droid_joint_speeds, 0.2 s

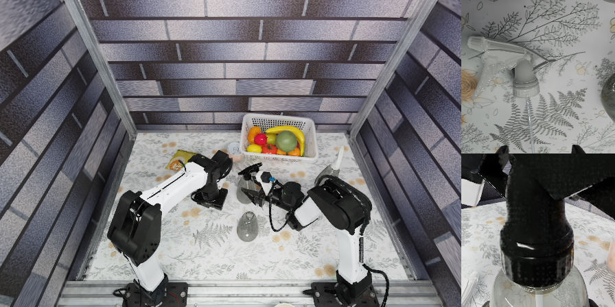R joints 30 120 37 79 -30 -1, 361 -6 105, 52 85 -6, 86 -52 -1, 61. L joints -33 99 78 -67 5 -15, 262 122 114, -2 -8 -100, -31 -95 9, 46. Camera -121 66 884, 63 0 -77, 0 -100 0

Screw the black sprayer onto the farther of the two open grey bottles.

[0.00, 0.00, 0.00, 0.00, 0.00, 0.00, 0.79, -0.02, 0.24, 0.19, -0.13, -0.11, -0.15, 0.52]
